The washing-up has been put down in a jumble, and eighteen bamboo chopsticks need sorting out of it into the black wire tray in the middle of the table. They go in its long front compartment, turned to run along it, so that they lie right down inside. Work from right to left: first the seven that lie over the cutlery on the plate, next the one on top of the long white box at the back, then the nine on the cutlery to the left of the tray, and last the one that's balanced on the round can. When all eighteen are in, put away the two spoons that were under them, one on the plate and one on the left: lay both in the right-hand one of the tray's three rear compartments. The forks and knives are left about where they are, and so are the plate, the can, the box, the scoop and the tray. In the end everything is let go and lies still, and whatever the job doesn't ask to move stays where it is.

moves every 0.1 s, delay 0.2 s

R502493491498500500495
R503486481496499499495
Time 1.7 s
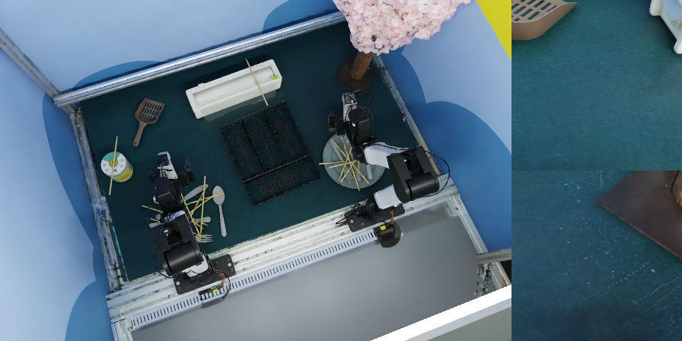C572 R583824410488556582598492520093 L435825365486538591597489520093

R507468460490498498483
R510459443483497497485
R511457429474495496474
R511461422467494495481
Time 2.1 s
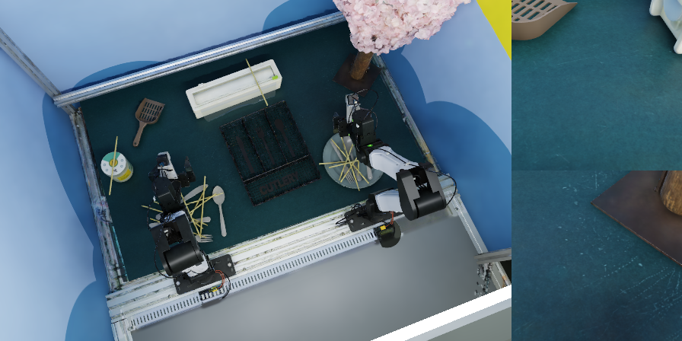C572 R585816404488557582598491520078 L435825365486538591597489520093

R514472413460493493472
R516479405456492492481
R516478402457492493475
R517473401460492494484
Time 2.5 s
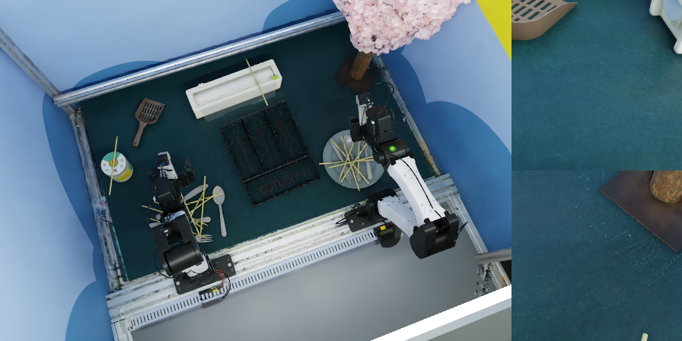C572 R587793388485570570596494526042 L435825365486538591597489520093

R515479415468494495488
R512487429474495496495
R508499451481496497500
R505503469487498498500
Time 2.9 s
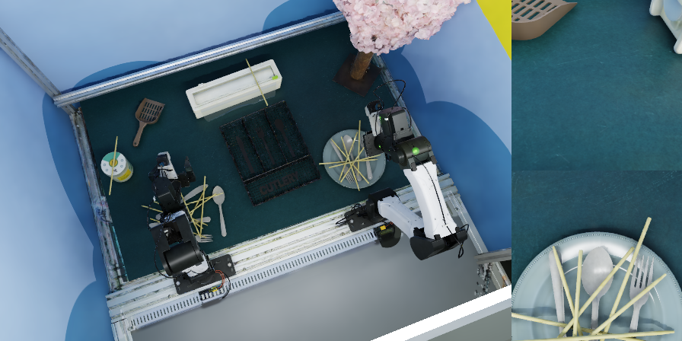C572 R591780366484587547594499533019 L435825365486538591597489520093

R503503482492499499500
R501501490496499499500
R500499493
R499498495
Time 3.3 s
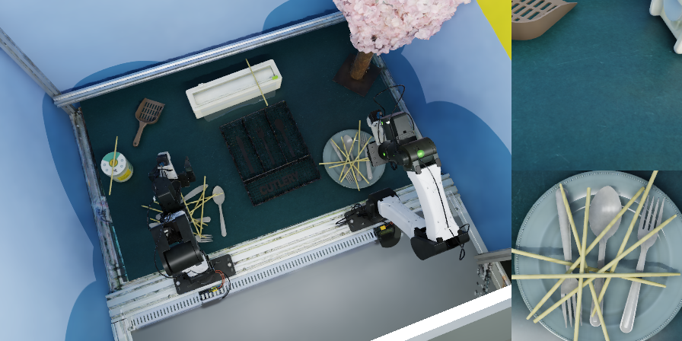C572 R593780358486592537594501535017 L435825365486538591597489520093

R500498497
R500498498
hold
hold
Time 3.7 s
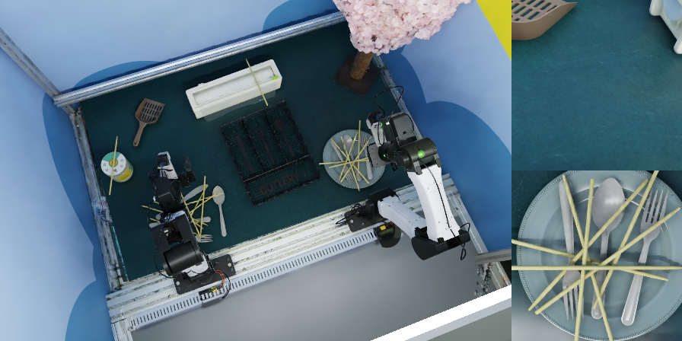C572 R593780356486593535593501536017 L435825365486538591597489520093

hold
hold
R493507502497500499500
R486515504494500498500
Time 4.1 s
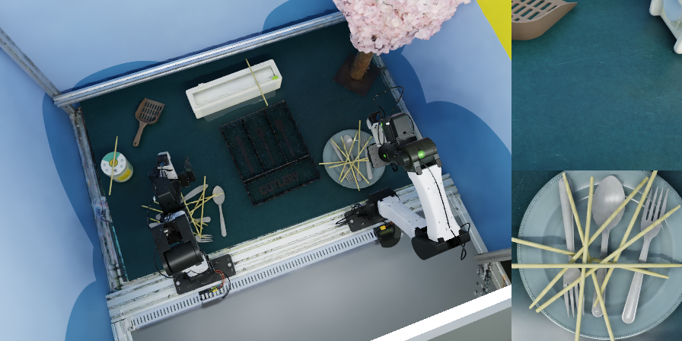C572 R593780356486593534594501535017 L435825365486538591597489520093

R471533507484501494500
R461549511476503490500
R465549511478504490500
R473541511485506493500
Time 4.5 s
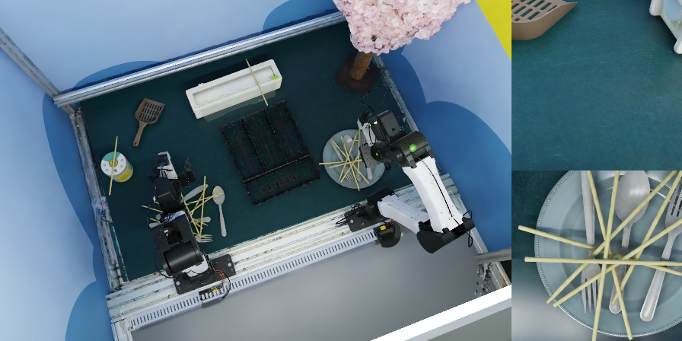C572 R586785356486596524592503540017 L435825365486538591597489520093

R487522506495506498500
R495507501499504501500
R500505499
R502505498
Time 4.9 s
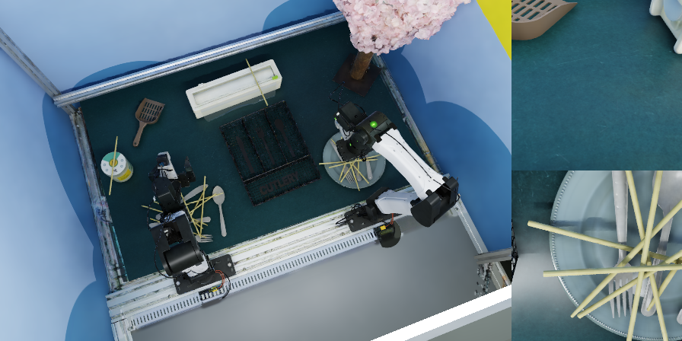C572 R576796360495600507593502537017 L435825365486538591597489520093

R502505498
R503506498
R503505498
R502504498
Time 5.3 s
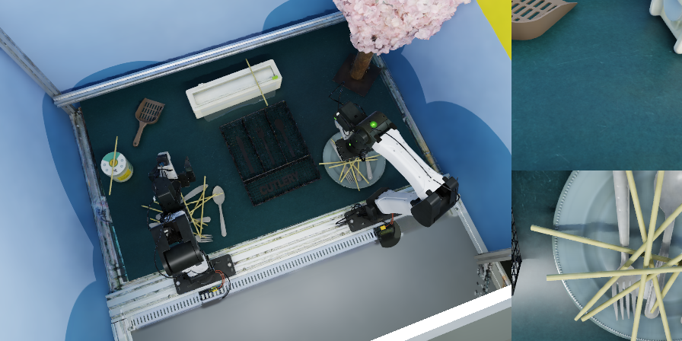C572 R576796361495600507594503535017 L435825365486538591597489520093

R501502499
hold
hold
hold
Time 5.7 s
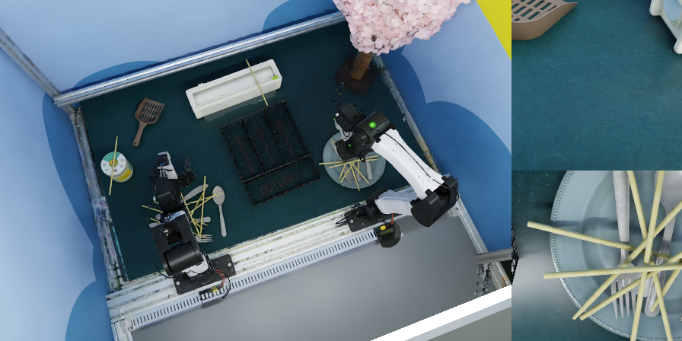C572 R577797360495600506594502535017 L435825365486538591597489520093

hold
R500507500500486500500
R501514500499473500500
R501520501499456501500
R499520502500444503500
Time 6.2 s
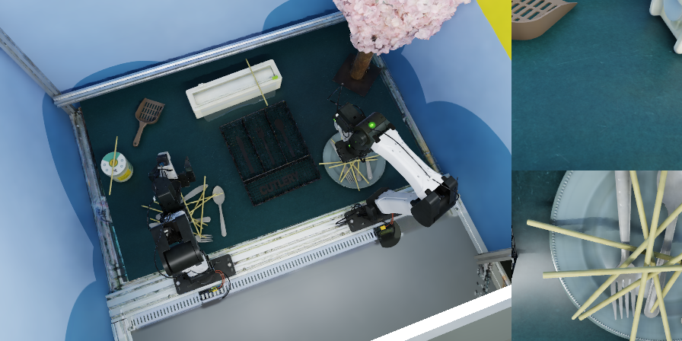C572 R577799360496600504592502540017 L435825365486538591597489520093

R497519503501436506500
R496518503502431508500
R495518503503429509500
R494519502504428510500
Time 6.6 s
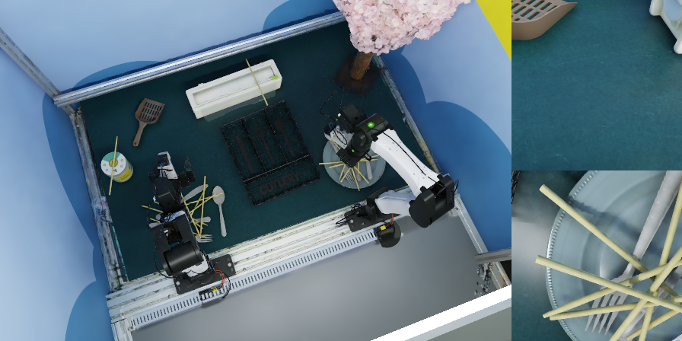C572 R578806359494600499569505572017 L435825365486538591597489520093

R493522502505429511500
R493526501505430511500
R492529500504449509500
R490529500503467507500
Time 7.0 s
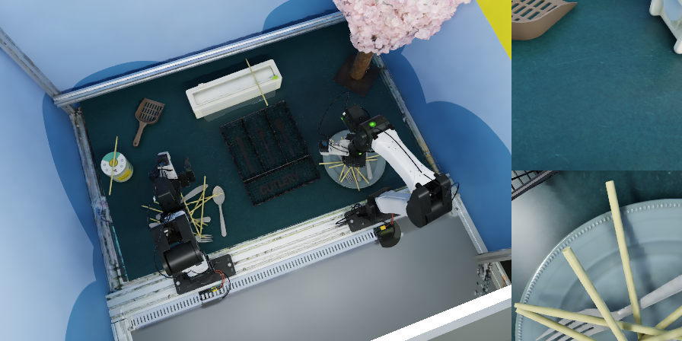C572 R580814358488599494503506600017 L435825365486538591597489520093

R491519501502482505500
R492508503501490504500
R493501502501494503500
R495500499500496502500
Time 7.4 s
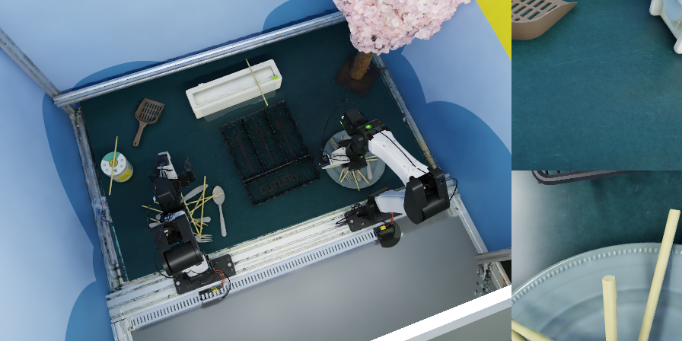C572 R579822358486599492471504596017 L435825365486538591597489520093

R497500498499497502500
R497500496498497502500
R498500496498498501500
R499500497
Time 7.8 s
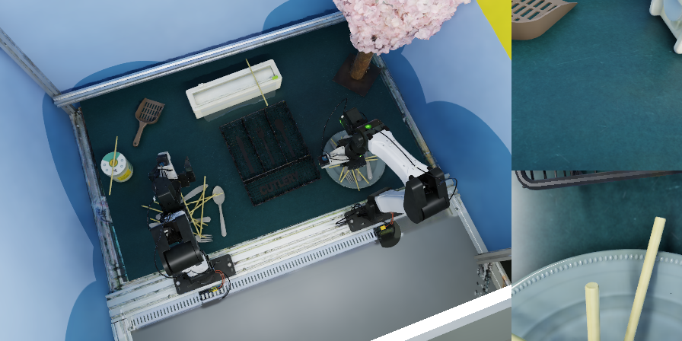C572 R579822359484599493469501595017 L435825365486538591597489520093

R500500497
R500500498
R500500498
hold
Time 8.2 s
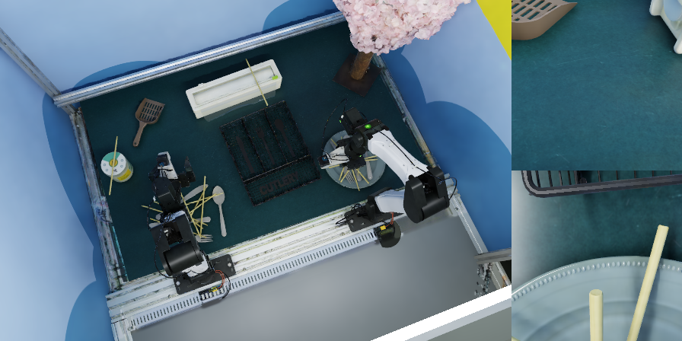C572 R578822359483598492467502594017 L435825365486538591597489520093

hold
hold
hold
hold
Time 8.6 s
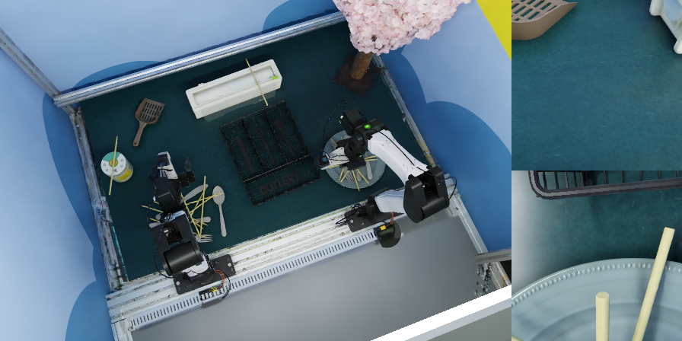C572 R578822358484598492467503594017 L435825365486538591597489520093

hold
R499504501
R498509501
R498512501
R498515501
R498513502
R497511503
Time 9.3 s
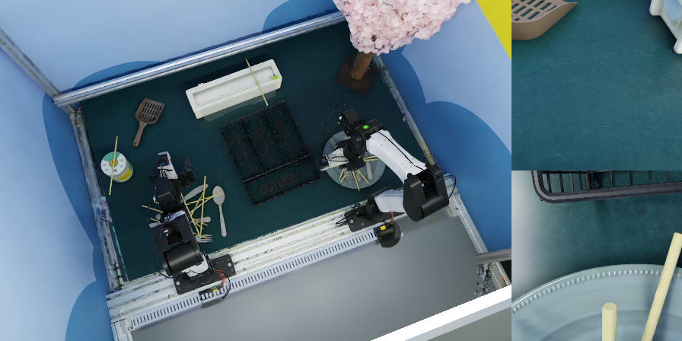C572 R578824358484598490466504594017 L435825365486538591597489520093

R497508504
R498505503
R499504503501501501483
R500503502501501500483
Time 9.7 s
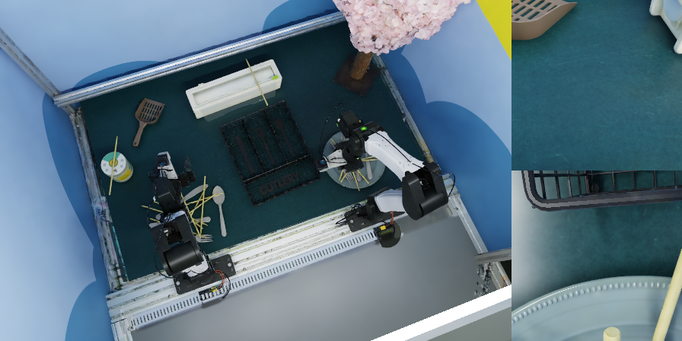C572 R577827358484598490466504594017 L435825365486538591597489520093

R500503501
R500503501
R500503501
R500503501
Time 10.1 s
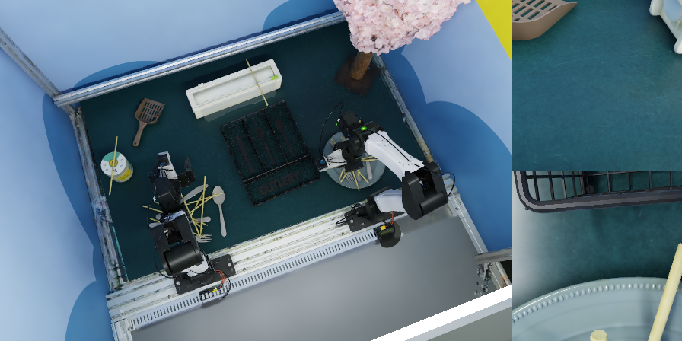C572 R577827358484598491466503594003 L435825365486538591597489520093

R500492501
R501481500
R500455501
R500430501
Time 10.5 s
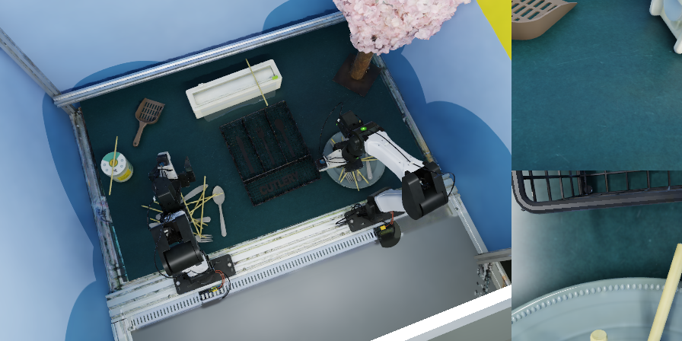C572 R577827358484598491467503594003 L435825365486538591597489520093

R500429501
R505443493
R509470485495500497497
R508484486495500497497
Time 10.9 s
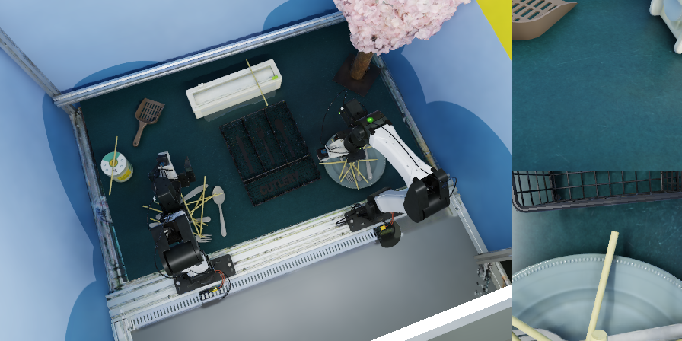C572 R575810362481598496467498594004 L435825365486538591597489520093

R506490490497500498497
R503491495
R502490497
R501490499
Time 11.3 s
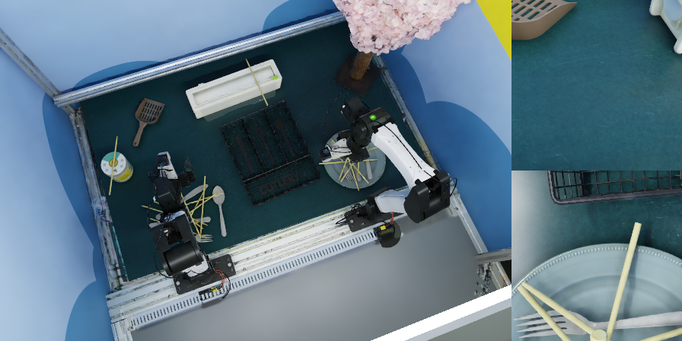C572 R577806359484598491467503594004 L435825365486538591597489520093

R501491499
R501494500
R501497499
hold
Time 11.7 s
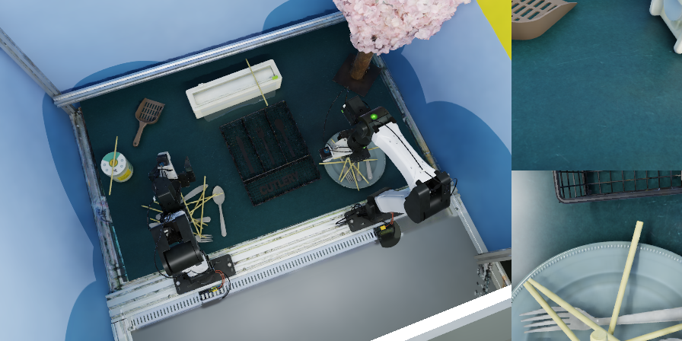C572 R577805359484598491467503594004 L435825365486538591597489520093

hold
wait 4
R490501499
R481502496
R459505490501499498497
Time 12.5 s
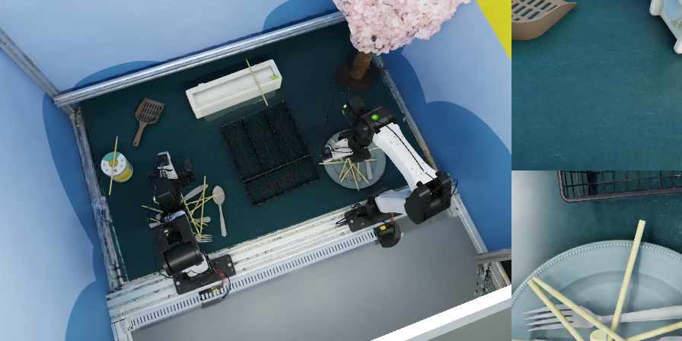C572 R577804358484598491467503594004 L435825365486538591597489520093

R443508487502501496497
R430511486503502494497
R426513488504505493497
R425513490506507493497
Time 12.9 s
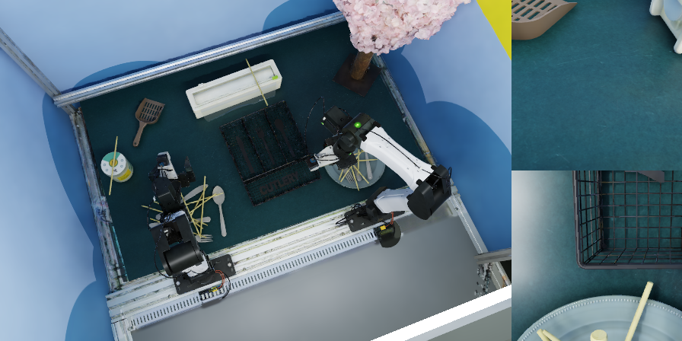C572 R564805352488599490458504591004 L435825365486538591597489520093

R424513490506508493497
R425513488506507493497
R425514487506506493497
R436522488505505493497
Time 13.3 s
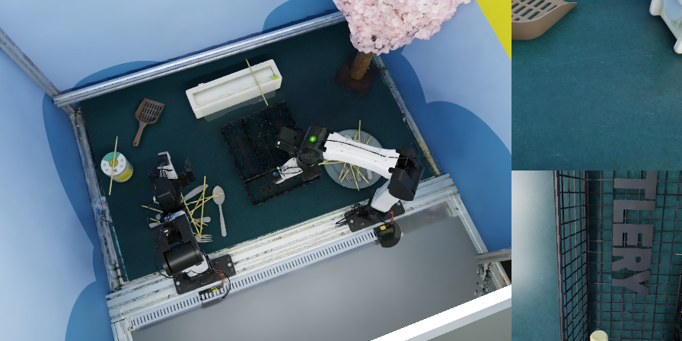C572 R538808345496600493456504590004 L435825365486538591597489520093

R448530489503505493497
R471545494502505494497
R485554497502504495497
R496558501502503497497
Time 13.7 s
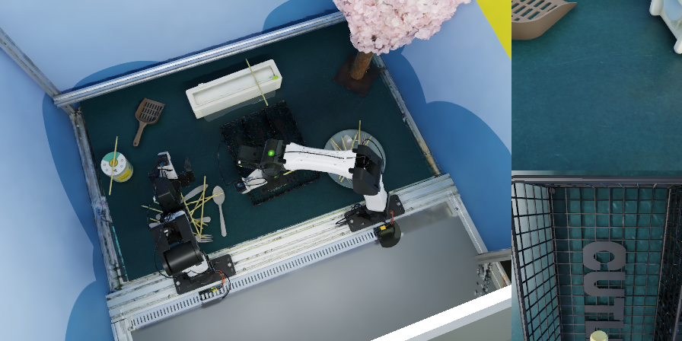C572 R515814339500600497458503591004 L435825365486538591597489520093

R499561502
R499553503
R496543503
R494528503
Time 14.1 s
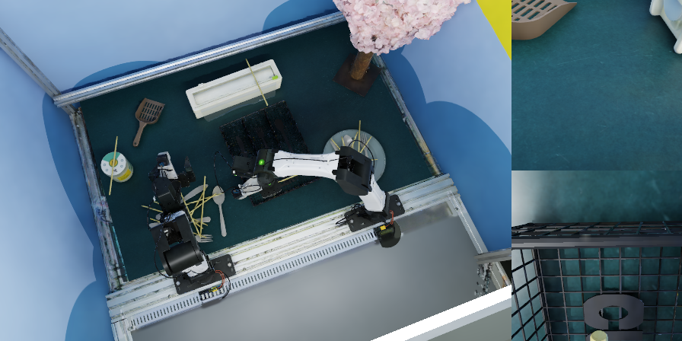C572 R514828338504600497460504592004 L435825365486538591597489520093

R496519503
R500515502
R504515502
R505513501
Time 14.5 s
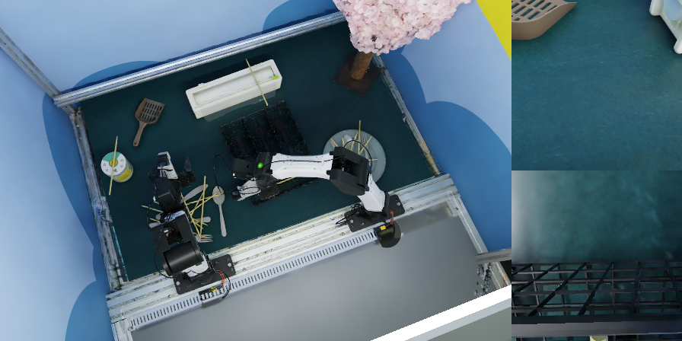C572 R512834338501600498460502592004 L435825365486538591597489520093

R504509501
R501503501
R501502501
R501502501
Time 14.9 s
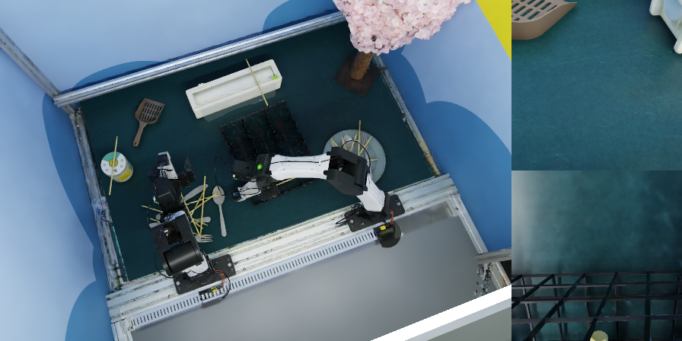C572 R513836339503600498460503592004 L435825365486538591597489520093

R501502500
R501502501
R501502501
R501502500
R501502500
R501502501
R501502501
R501502500
R501502500500500500514
R501502500500500500512
R501502501500500499509
R501502503
R501502503
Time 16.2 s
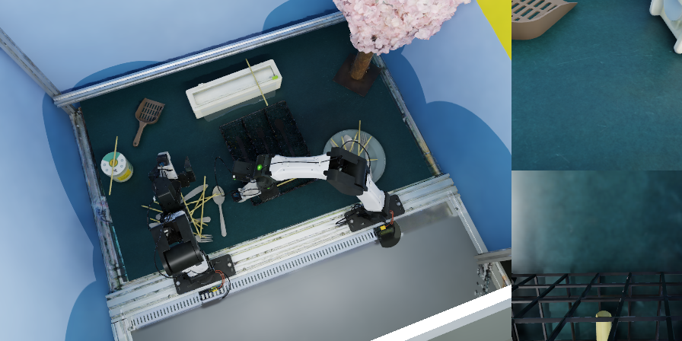C572 R514836338503600498460504592015 L435825365486538591597489520093

R501502503
R501493502
R500483502
R502459502500507500500
R503434501500514500500
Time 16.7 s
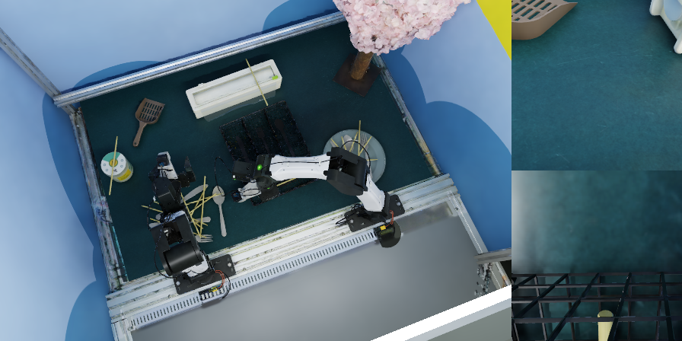C572 R514836338503600498460504592015 L435825365486538591597489520093

R518426501499524501500
R537425502499532501500
R566441503498544500500
R583459505498552499500
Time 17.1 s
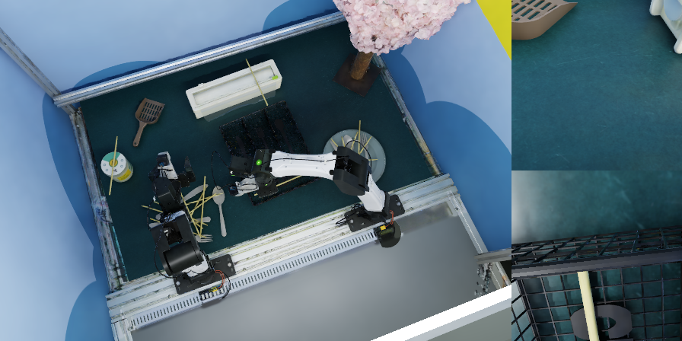C572 R513824339503600499473502596015 L435825365486538591597489520093

R592476504497559498500
R588482504497562500500
R583483503498564501500
R581483503499564502500
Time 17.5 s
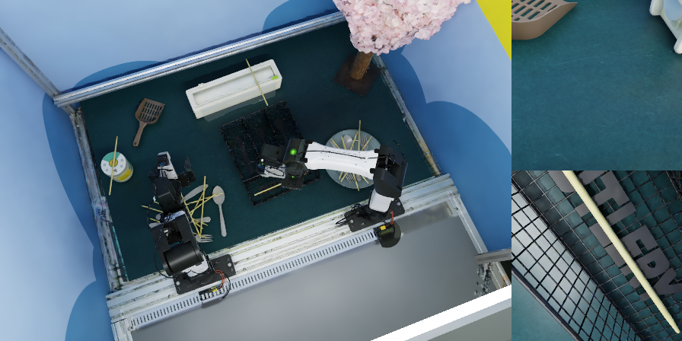C572 R538814342505600497523502597015 L435825365486538591597489520093

R581484502499561501500
R583486501498558501500
R579495498497549500500
R574504496497540500500
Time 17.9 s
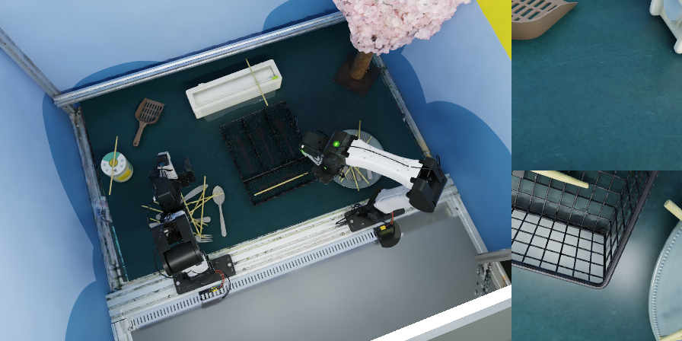C572 R564811347501600497577501564015 L435825365486538591597489520093

R554522492497523500500
R535534491498509501500
R514535493
R502529501502496504500
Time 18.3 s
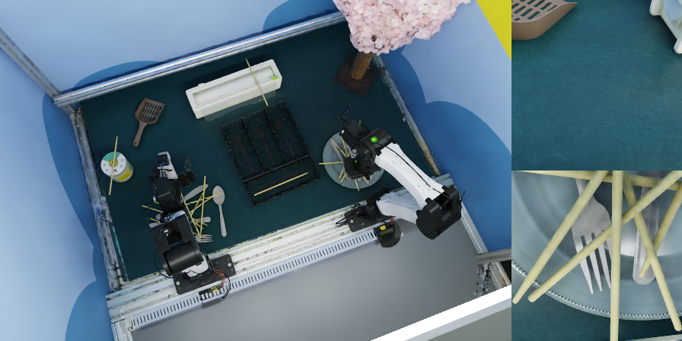C572 R588816348502600494597500522015 L435825365486538591597489520093

R495514507505496505500
R493504507505497505500
R494498506504498504500
R496497503502499503500
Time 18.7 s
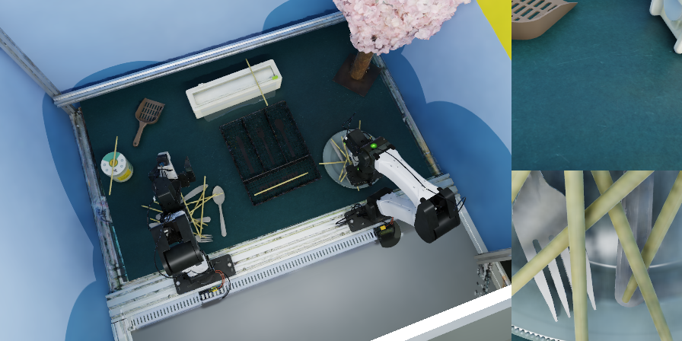C572 R591826346502600491597500523015 L435825365486538591597489520093

R497496500501499503500
R497496499501498503500
R498496499501499503500
R498497499
